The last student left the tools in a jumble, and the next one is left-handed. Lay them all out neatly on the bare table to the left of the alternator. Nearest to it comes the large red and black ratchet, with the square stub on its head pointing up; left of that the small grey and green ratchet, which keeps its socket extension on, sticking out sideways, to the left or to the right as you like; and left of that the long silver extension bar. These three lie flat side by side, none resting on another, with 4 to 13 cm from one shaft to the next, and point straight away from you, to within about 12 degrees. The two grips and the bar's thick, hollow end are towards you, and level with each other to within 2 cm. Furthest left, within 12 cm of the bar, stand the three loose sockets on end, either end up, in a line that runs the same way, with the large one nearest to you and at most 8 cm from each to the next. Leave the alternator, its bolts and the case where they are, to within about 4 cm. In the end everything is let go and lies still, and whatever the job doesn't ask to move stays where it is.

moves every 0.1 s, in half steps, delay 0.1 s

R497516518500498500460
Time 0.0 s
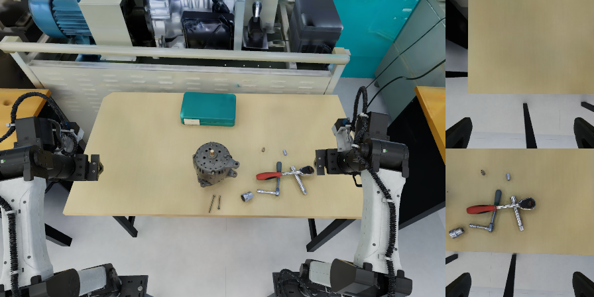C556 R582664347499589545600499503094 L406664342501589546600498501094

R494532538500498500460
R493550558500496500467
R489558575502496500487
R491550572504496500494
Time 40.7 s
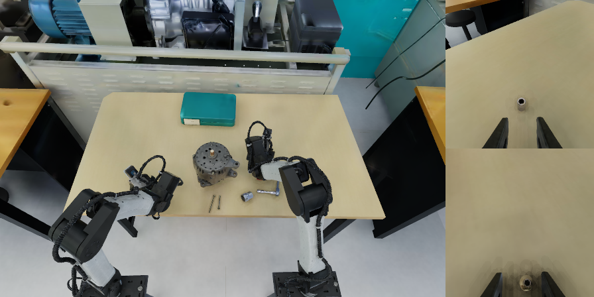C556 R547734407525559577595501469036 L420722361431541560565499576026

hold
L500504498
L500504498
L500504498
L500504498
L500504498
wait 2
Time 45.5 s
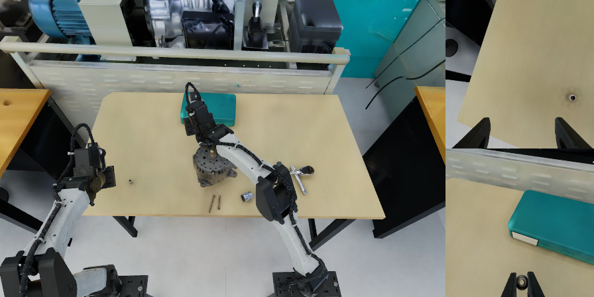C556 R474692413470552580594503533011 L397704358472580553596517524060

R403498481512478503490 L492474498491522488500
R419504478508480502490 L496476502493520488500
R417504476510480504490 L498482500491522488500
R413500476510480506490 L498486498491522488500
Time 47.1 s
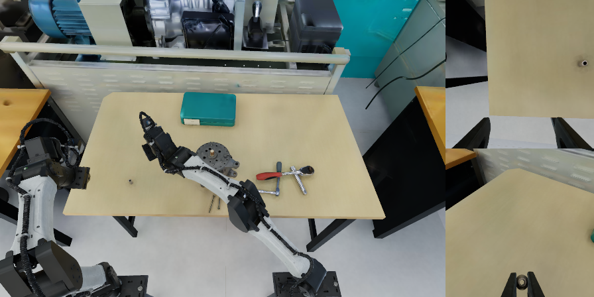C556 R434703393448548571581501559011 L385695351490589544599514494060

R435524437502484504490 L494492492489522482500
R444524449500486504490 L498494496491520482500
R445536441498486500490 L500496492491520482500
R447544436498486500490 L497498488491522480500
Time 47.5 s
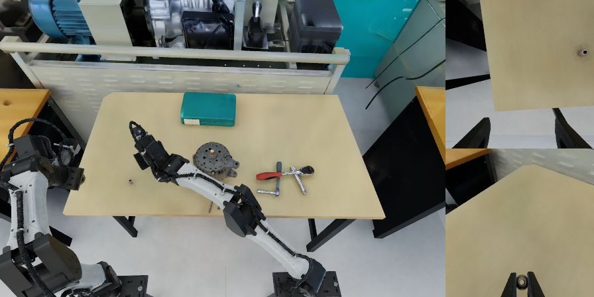C556 R427705386445549568578501563011 L382693350494591540598512487060

R447542428496486498490 L493494486491522480500
R455534440496488500490 L498496492493518480500
R457542436496490498490 L502496490491522480500
R463554432494490496490 L499494486489524478500
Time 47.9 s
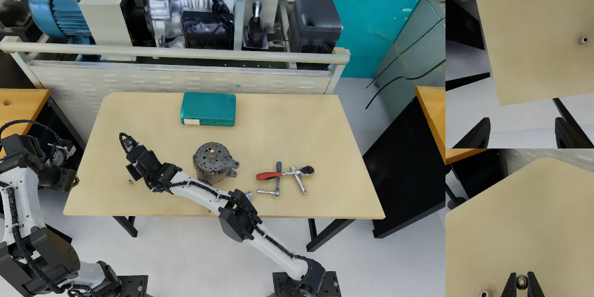C556 R420709376441551563573500568011 L379692347499593536597509478060

R467558435494492494490 L495494486491522478500
R469564427492492494490 L504498490493516478500
R468558425492492494490 L514504495495512480500
R475562429492494494490 L520504499497508480500
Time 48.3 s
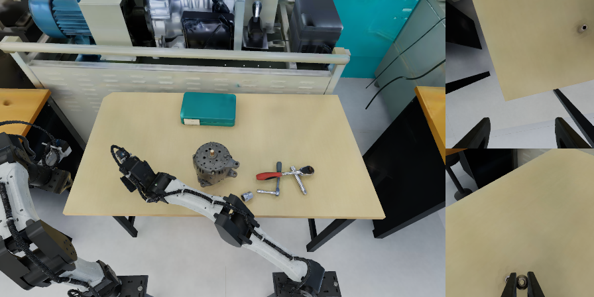C556 R416716366440555558569499572011 L376690345502595532595507471060

R477558437494496494490 L516504503499506482500
R486550459496498496490 L514502507501504482500
R493552472 L512502507501502482500
R497558482 L510502508501500484500
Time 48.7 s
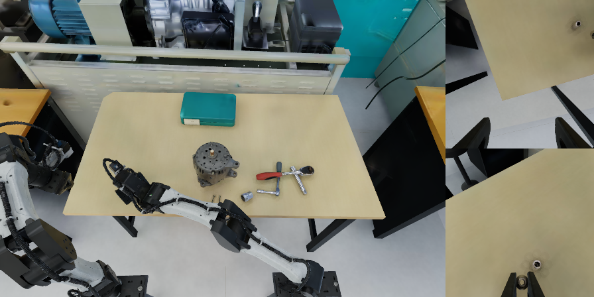C556 R413720358439558554566499575011 L377691345506595531595504469060

R497548488 L508502504501500488500
R490534490 L508498502502500492500
R488530493502502506490 L504498502
R488532493
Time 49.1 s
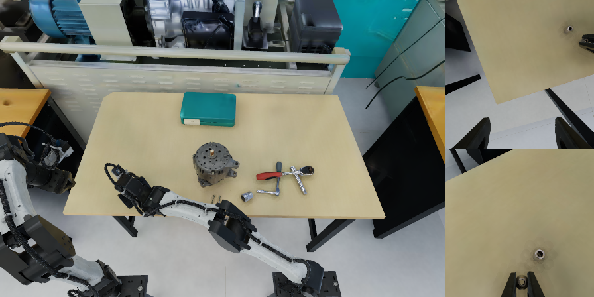C556 R414725357441560554567499574011 L378691345511594532595499469060

R492540492
R492542492
R492540492
R492538492
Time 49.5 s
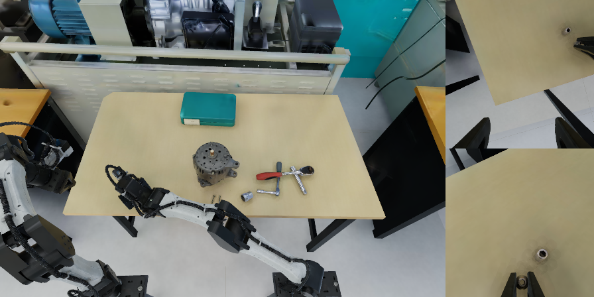C556 R414728357441560554567499574011 L378691346512594532595499469060

R494538492
R494534490
R494528492
R492524492
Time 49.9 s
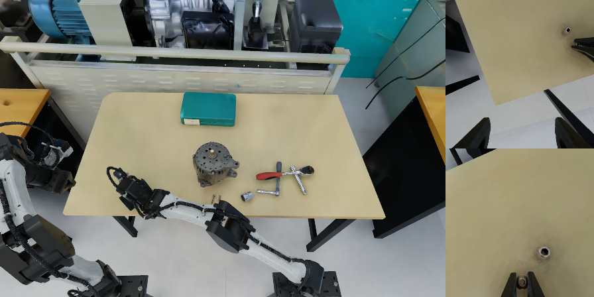C556 R414730357441560554567499574011 L378691346512594532595499469060

R492522492
R494522492
R494518490
R494516492
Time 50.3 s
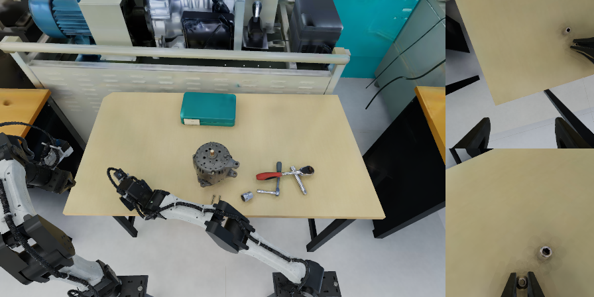C556 R414732357441559555567499574011 L378691346512594532595499469060

R496510494
R498504500
R500498502
R500496502
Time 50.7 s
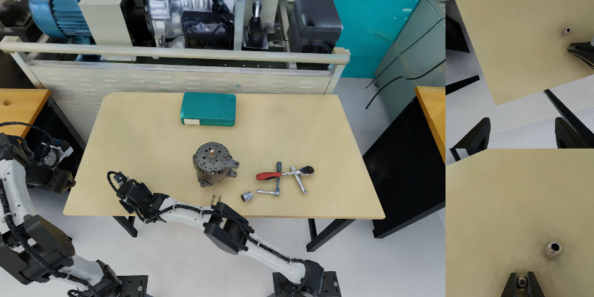C556 R413733356440558555567499574011 L378691346512594532595499469060

hold
hold
R500500502
R500502502
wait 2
R500502502500500500516
R500502502500500500516
R500502502500500500513
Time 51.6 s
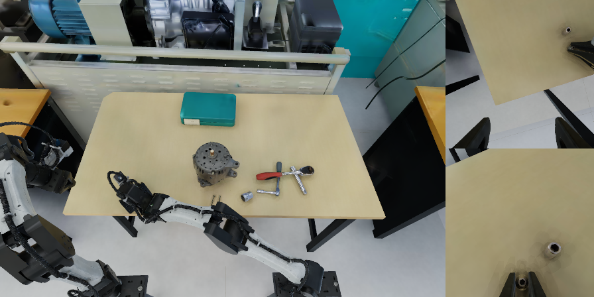C556 R413734356440558555567499574025 L378691345512594532595499469060

hold
hold
hold
R510472490
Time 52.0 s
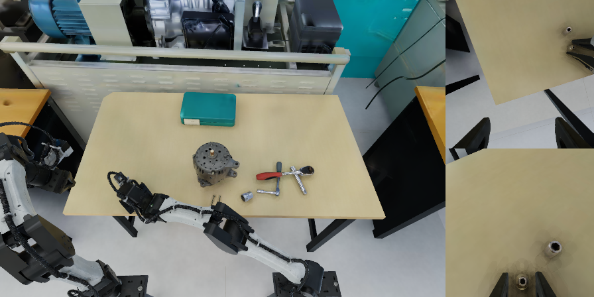C556 R413734356441559555567499574025 L378691345511594531595499469060

R521448479
R547434474502496496500
R567416469504490490500
R563406473506488490500
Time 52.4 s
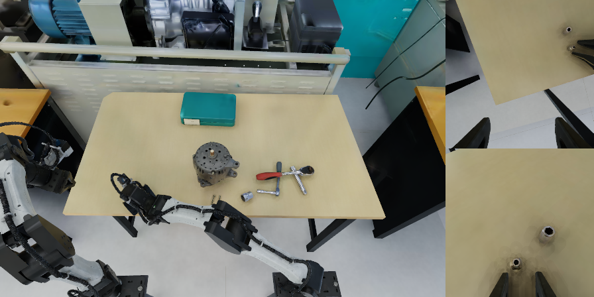C556 R420735353444563554567497574025 L378691345511594531595499469060

R563408479510482492500
R567414483512476489500
R577430480511472485500
R554434493510476494500
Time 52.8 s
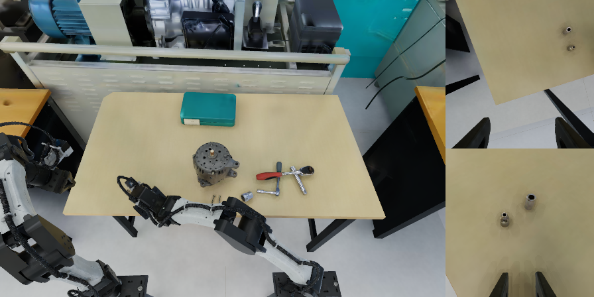C556 R432731348447568551561489578025 L378691345511594531595499469060

R556436495510476496500
R562440489510474496500
R577444482508472492500
R551436488508476498500
